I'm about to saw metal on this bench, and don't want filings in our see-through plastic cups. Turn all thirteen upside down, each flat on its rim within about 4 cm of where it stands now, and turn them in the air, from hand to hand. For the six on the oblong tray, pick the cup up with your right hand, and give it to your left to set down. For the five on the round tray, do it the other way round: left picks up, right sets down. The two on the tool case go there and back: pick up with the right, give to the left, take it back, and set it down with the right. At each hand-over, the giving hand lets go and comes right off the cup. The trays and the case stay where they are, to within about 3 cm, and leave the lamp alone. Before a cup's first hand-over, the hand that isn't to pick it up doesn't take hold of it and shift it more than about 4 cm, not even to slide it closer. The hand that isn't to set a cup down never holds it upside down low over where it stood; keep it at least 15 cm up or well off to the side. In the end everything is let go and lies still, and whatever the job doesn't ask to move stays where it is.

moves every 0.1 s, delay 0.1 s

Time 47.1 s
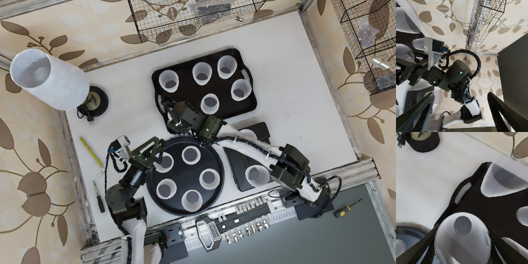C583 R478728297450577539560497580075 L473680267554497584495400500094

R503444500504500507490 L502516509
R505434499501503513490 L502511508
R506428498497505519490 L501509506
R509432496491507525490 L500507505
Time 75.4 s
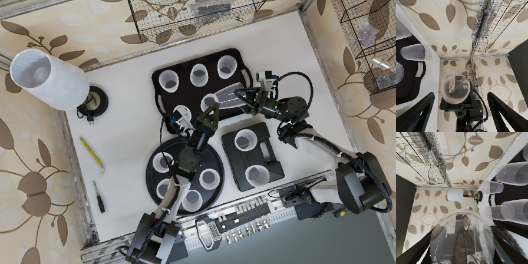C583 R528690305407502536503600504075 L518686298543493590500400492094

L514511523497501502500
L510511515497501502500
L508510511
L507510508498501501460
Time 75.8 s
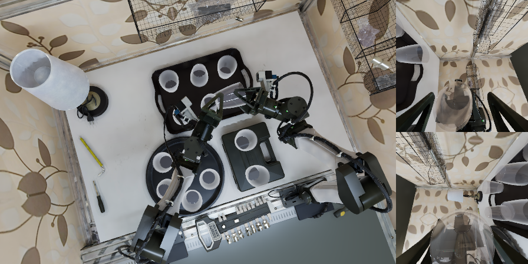C583 R528690305407502536503600504075 L520687302544495590500400494094

L506509506499501501460
L506507506500501501460
R500503500 L506501505501501500460
R500502500 L506501505501501500460
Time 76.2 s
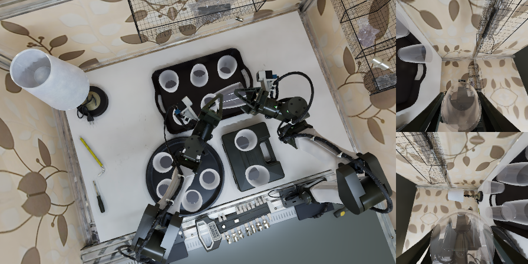C583 R528689305407501536503600505075 L520689303544497590501400496061

R500502500 L505501505501501500460
R500502499499499500520 L505501503
R498502498499498500520 L504501501
R498502497499498500518 L503501500
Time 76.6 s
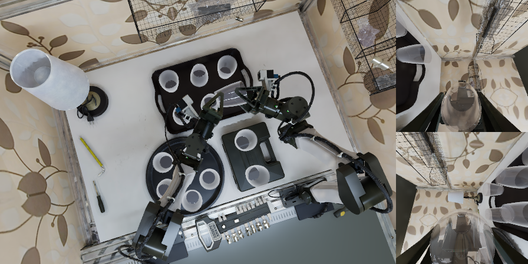C583 R528689305407501537503600505093 L521690304545497589501400496061

R499502499
R501502501 L497496500
R501502502 L496496501
R506502500 L496496501
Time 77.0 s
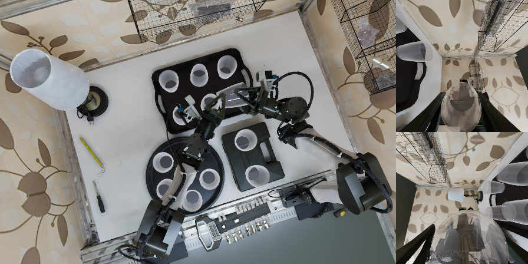C583 R528689305407501536503600505093 L522691304546498589502400496060

R511502498 L497496501
R524503493 L500494504502500504490
R535502488 L502492508502501508490
R538499482505502496500 L506494510501502515490
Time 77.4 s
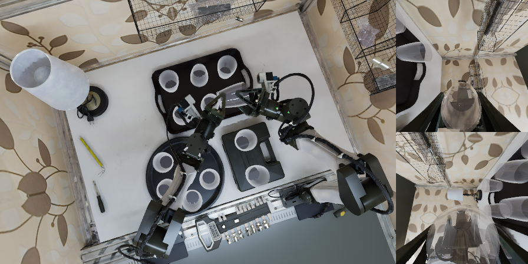C583 R532691303407503536504600502093 L523689304546497589504400494060

R534496476511503491500 L508500511500504520490
R526499468517503484500 L511509510499505526490
R522504464521505478500 L513515510498506531490
R518511461523507471500 L514521509497506536490
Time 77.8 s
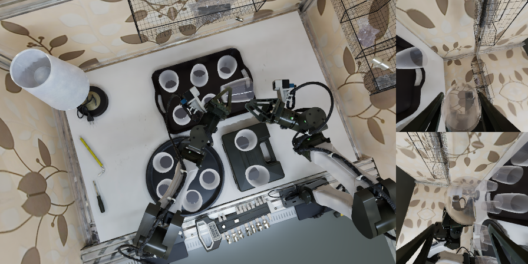C583 R541686293408505538513597518093 L526685308549502587523403489060

R516517459524509467500 L517528509497507539490
R511523455524510462500 L518537508496508542490
R512529455524511459500 L520544508495509544490
R513536458522512457500 L522549505494509546490
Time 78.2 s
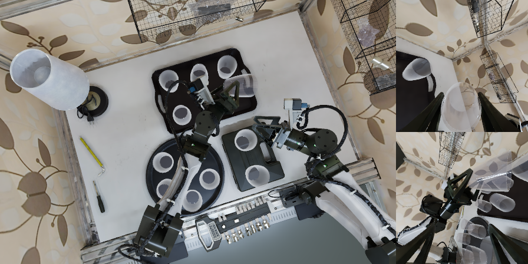C583 R542681275412514545536581546093 L531686313551518584555418484060

R515541462522512456500 L520548505494508546490
R516544469521511457500 L517547504495508546490
R517542474521511458500 L513546504495507546490
R518541479521511461500 L509545504495506544490
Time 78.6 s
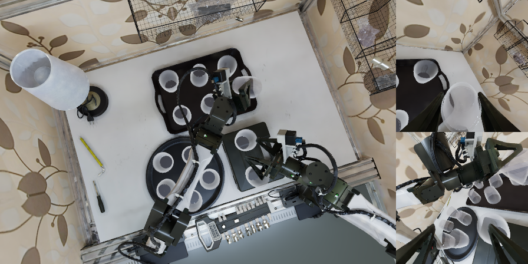C583 R541689257419532550559552562093 L539693316548537580581446477060

R519536480522510464500 L507545503495505543490
R523535483522511469500 L504543501495504539490
R525537484522512473500 L502541500495504537490
R534538489520512478500 L499537499495503531490
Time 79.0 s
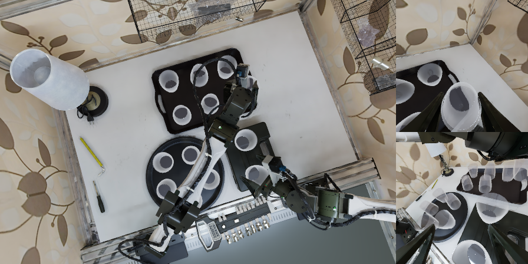C583 R542700243429545554567520571093 L544700319538551577593477470060

R541541493519512483500 L497532498495502526490
R537528505514512489500 L493527496495500518490
R529523510509511491500 L492521496496499512490
R522521512504508491500 L492517496496498508490
